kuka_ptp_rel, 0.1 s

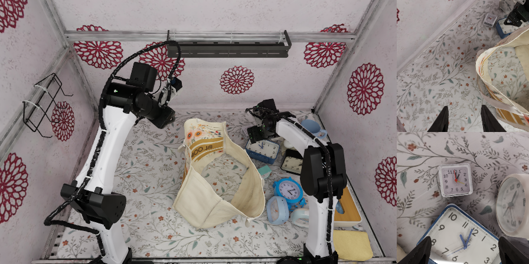R joints 11 124 102 -43 6 -3, 515 -223 89, 45 -3 -89, 20 -97 13, 82. L joints -16 107 131 -79 10 25, 401 156 336, 50 -33 -80, -67 -73 -12, 41. Camera -128 62 891, 64 -1 -77, -1 -100 0

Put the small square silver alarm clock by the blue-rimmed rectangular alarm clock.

R: PTP_REL {A1 -1.31, A2 -4.36, A3 -2.27, A4 -2.38, A5 -0.16, A6 0.09}
R: GRIP(82.9)
L: PTP_REL {A1 -2.31, A2 1.41, A3 1.42, A4 0.18, A5 -3.07, A6 -9.25}
L: GRIP(41.3)
